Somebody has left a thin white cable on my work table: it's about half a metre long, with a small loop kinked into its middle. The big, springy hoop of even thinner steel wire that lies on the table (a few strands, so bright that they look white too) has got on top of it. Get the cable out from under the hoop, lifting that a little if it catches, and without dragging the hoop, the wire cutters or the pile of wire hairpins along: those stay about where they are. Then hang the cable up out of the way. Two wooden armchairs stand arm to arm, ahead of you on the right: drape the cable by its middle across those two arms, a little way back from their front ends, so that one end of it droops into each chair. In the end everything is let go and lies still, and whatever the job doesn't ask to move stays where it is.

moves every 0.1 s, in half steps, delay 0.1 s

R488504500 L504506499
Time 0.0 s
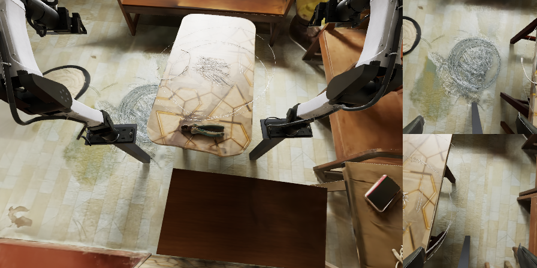C570 R608620398499588548600501501092 L385620390497588548600501503092

R478510500498504502500 L510512498498500498500
R453520499499508504495 L520520497497498494495
R437522500501514506495 L530524497497496492495
R453512497503516506500 L524516498499496494500
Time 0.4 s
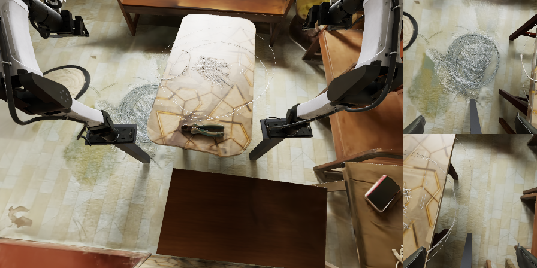C570 R602624398497589545600502503088 L387623389499590544600499503089

R455512497501520508495 L526518498499496494494
R447516498501522508495 L528520500501496494494
R433522499501522508500 L534526497499496492500
R431524499501524508494 L534528497497494492494
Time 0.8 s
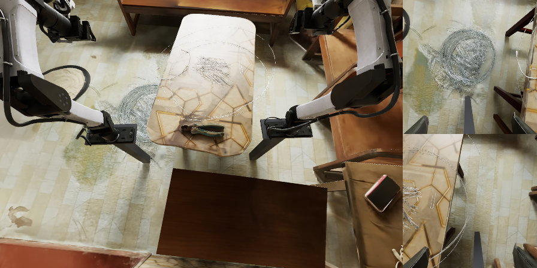C570 R591628397495590543600505500083 L392628389502591541600496504083

R433524499502528510494 L534530497497492492495
R433524501502528510500 L534530497497492492500
R434526503502528510495 L534530495497492492494
R432530505500528510495 L534528497497492492494
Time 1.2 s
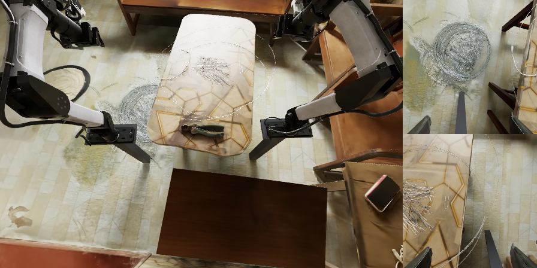C570 R577633396495590542600508495076 L397635388505593537600492506077

R432534505497528509500 L534528497496492490500
R430532505497528509495 L532528497496492490495
R428532507500528510495 L534530497498494490495
R428532507500526510500 L536530496498494490500
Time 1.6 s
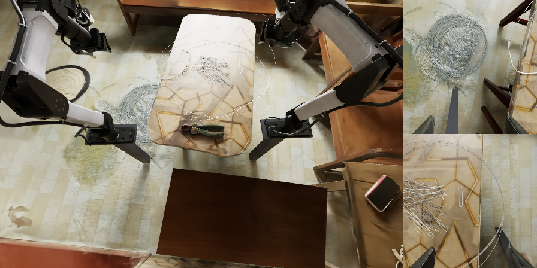C570 R564639396494591540598512487069 L402641387508594533599489509069

R430532505500526510495 L538530494496494490494
R428532505499526508495 L538528496496494490494
R426532506499524508500 L538528496496494488500
R424530508500524510494 L538530496496494488494
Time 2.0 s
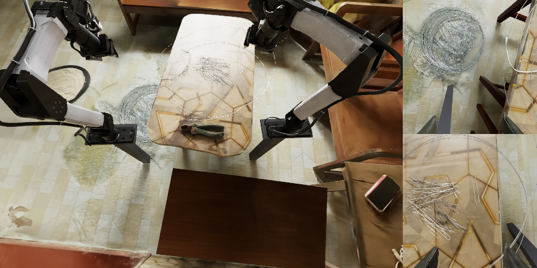C570 R551646395494592538597514479064 L407647386510595530598486511063

R423524510502524512494 L540532496496494486494
R419516511504524514500 L542532495494494487500
R415512514506524513495 L544532495494494487494
R413510516506522515495 L544534497494494487494
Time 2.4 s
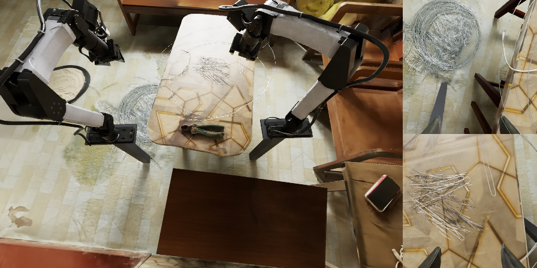C570 R539654394495594535595515472057 L412653385513595527597482514056

R413510516505522515500 L542538495492494487500
R413510516505522515495 L542538495490494487494
R411512514505522515495 L544540495490496487495
R409512515505522515500 L544538495492496487500
